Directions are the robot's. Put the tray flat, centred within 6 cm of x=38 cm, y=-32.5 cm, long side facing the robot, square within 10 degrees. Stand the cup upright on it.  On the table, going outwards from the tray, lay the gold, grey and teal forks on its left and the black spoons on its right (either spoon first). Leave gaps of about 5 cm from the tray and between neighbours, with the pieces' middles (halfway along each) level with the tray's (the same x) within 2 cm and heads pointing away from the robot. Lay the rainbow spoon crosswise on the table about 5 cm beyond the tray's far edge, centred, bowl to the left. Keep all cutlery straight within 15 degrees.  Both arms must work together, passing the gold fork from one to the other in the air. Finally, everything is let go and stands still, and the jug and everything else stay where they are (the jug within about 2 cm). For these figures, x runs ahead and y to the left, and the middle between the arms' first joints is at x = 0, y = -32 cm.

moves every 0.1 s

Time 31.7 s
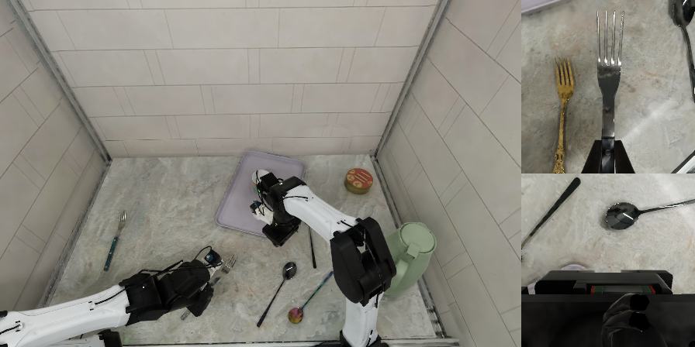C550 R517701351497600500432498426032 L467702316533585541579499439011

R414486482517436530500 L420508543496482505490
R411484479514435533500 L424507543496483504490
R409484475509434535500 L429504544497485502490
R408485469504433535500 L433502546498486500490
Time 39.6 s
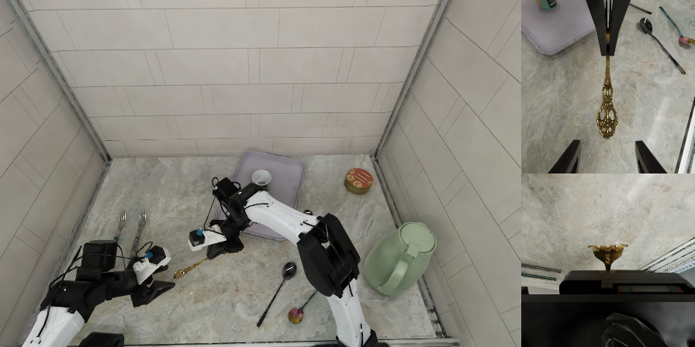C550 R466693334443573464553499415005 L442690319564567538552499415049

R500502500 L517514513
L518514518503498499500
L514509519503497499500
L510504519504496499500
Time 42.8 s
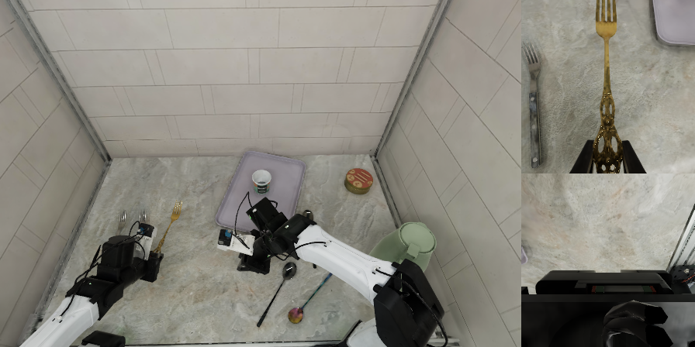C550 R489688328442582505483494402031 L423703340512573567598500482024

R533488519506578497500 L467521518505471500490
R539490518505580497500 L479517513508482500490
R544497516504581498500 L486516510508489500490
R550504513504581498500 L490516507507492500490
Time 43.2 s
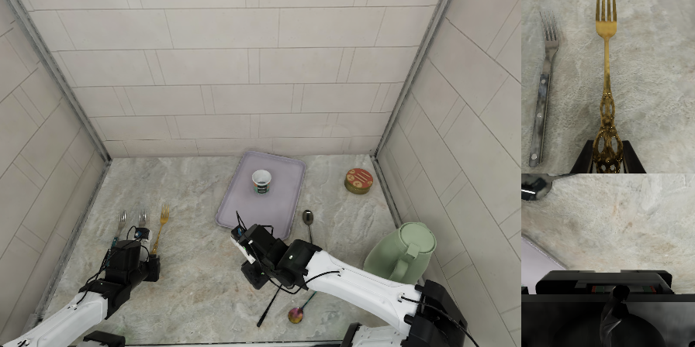C550 R496689327461586534431497428031 L419711341502573568600500496024

R555511508503582498500 L492508507506493500490
R557515505503581497500 L493500508506494500490
R556517502503579498500 L493496508506495500490
R553514501505577499500 L494497506505495500490
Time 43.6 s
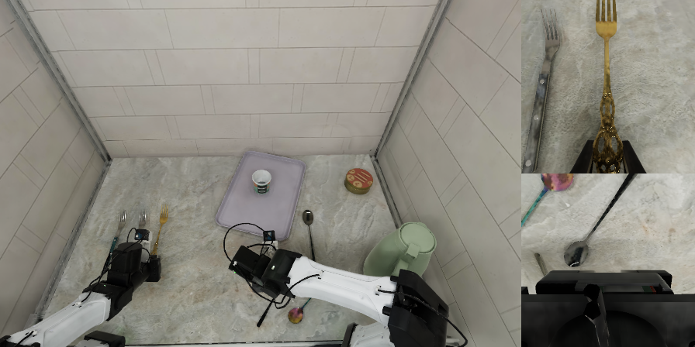C550 R512699324506590543400505503031 L418713343501571570600500498024

R540506502508562501500 L493499503503496500490
R529503504510549501500 L493501501502496500490
R518505507510531501500 L494502500501496501490
R511508510510519500500 L496501501501497501490
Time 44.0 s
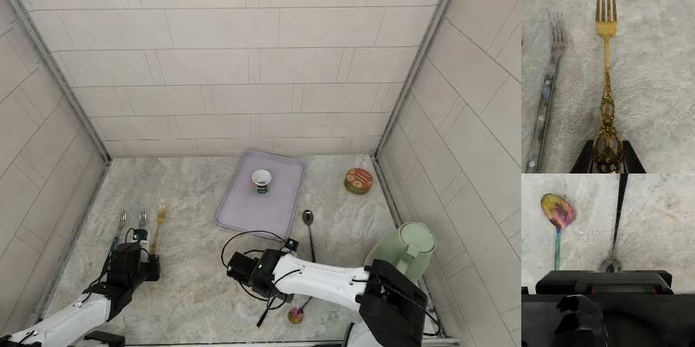C550 R519705322524590536411505546031 L417713343499570571600500501024

R505512512509510499500 L498500501
R503518514509505498500
R501512515509503499500
R501504515509502499500
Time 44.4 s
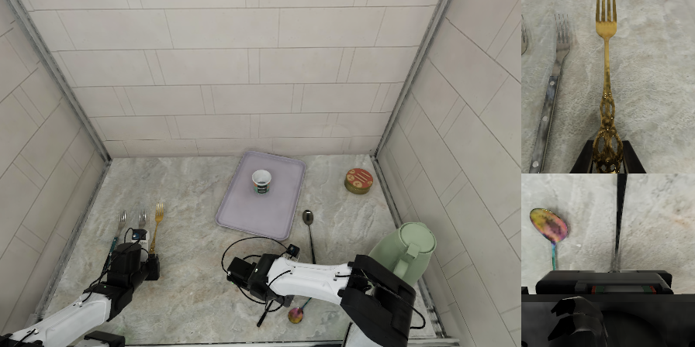C550 R519712322527590535414506551031 L416713343497569572600501503024

R500495515509501500500
R502493514509501499500
R504493513508501498500
R505493512508501497500
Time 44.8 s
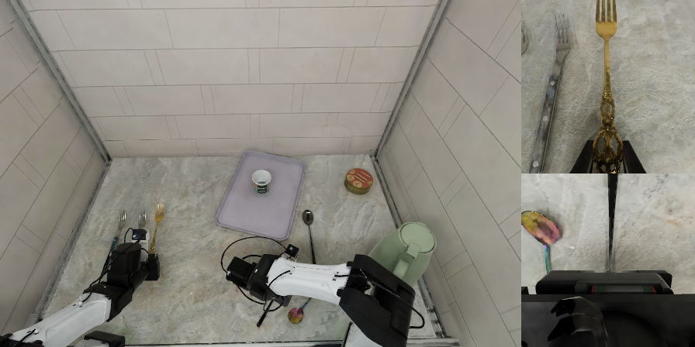C550 R518712322525590536414503551031 L416713343497569572600501503024

R506493511507501497500
R506493510507501497500
R505494508505500497500
R503496505504500498500
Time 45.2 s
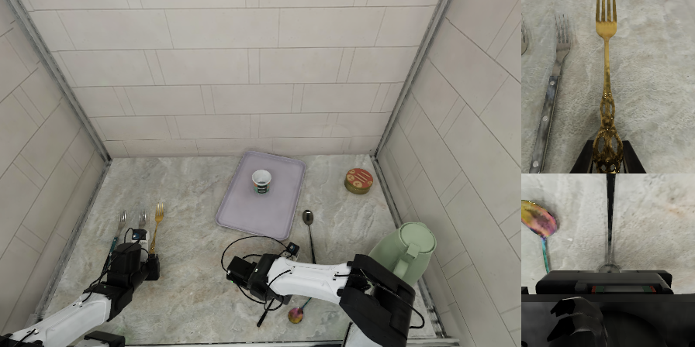C550 R519712324527588540415502552031 L416713343497569572600501503024

R502497503
R501498501
hold
hold
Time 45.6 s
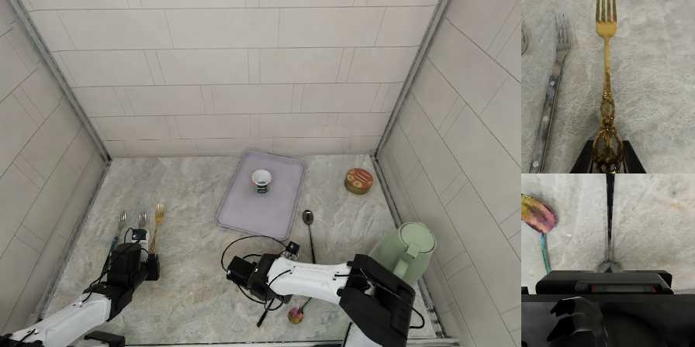C550 R519711325528586542415502552031 L416713343497569572600501503024

hold
R499503498 L501505497
R499507497 L501510495499500500490
R497517495 L502516493498500500490
R495526492 L504518494
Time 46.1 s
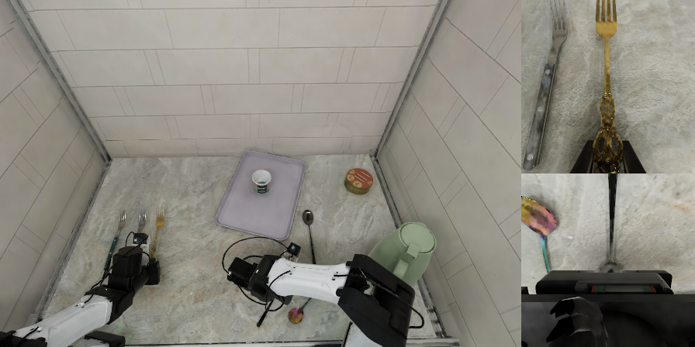C550 R520713325528586542415502553031 L417717341497572569600501503024

R493526493 L503513498
R492521494 L502506502
R491513498 L501500506504499499490
R493510499 L501502504
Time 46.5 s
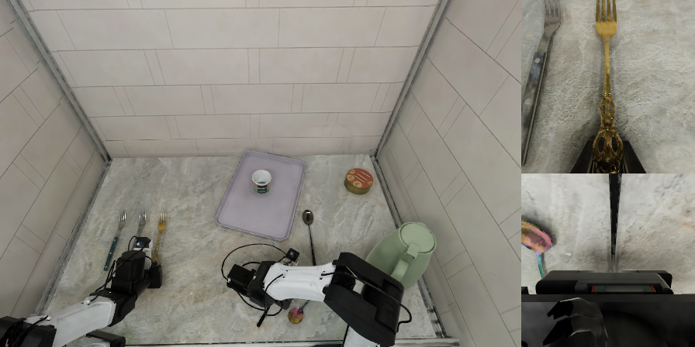C550 R520718324529586542415502553031 L417720340498572570600501503024

R494510498 L500503503501500499518
R496511497 L500504501500500500518
R496511497 L500504500500500500516
R497510497 L501504499
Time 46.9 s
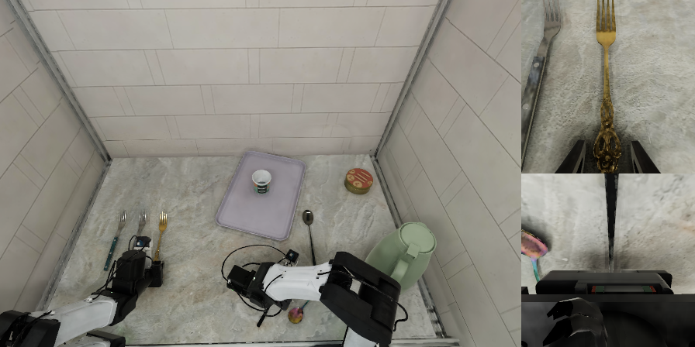C550 R519720324528586542415502553031 L417720341498570571600500503041

R496510497 L501500503502500499500
R497511496 L503496509505500499500
R497511496498499500468 L505477510505502498500
R497512495498499500468 L507459510505504498500
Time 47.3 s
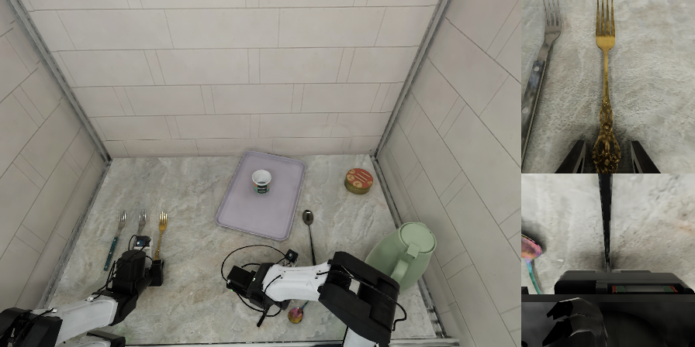C550 R519720325528585544415500553007 L418718342499568573600499503041

R499512494496499499489 L524439515503517499500
R499512493496499499500 L541433519500531500500
R499511493496499499500 L560457514492548504500
R499510493496499499500 L573481508487561507500
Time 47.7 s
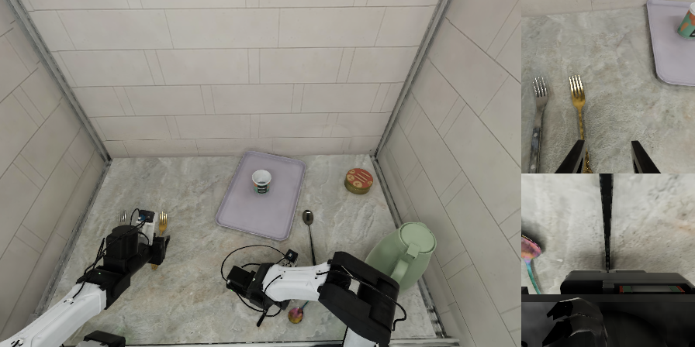C550 R519720325528585544415500553004 L429694353520562576597500475041

R499497493496499500496 L582501506487569509500
R499485493496499499496 L587507507489573508500
R505465499496497499496 L589503508494575504500
R508446506497495501496 L590494512499577500500
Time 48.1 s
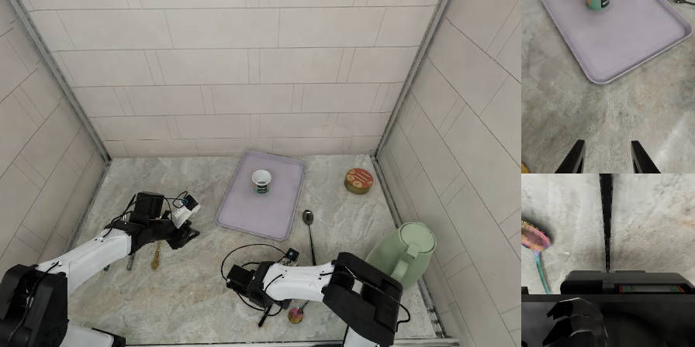C550 R520716325529585544415501553004 L453697362554574541560500420041

R525449524497489502496 L587492512500576498500
R544462538497483499496 L582496507499574497500
R559484548495476496496 L565501495497563497500
R560497552495469496496 L547505485494551498500
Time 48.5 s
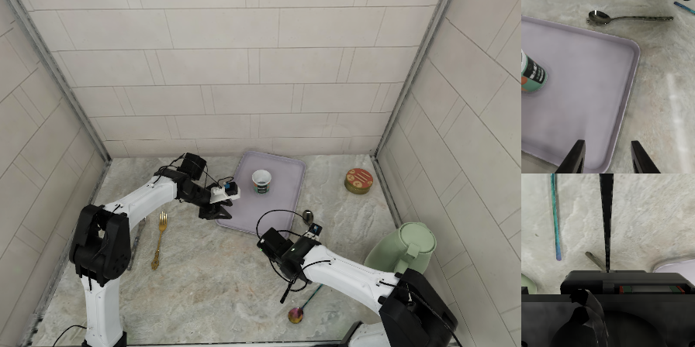C550 R538704338526586544413501550004 L479696376567574502497506400041

R552501559496463498496 L523518476491533499500
R544498567499459501496 L510527477490520499500
R538495572502456502496 L502534479490511499500
R535494575504456503496 L502535486491506498500
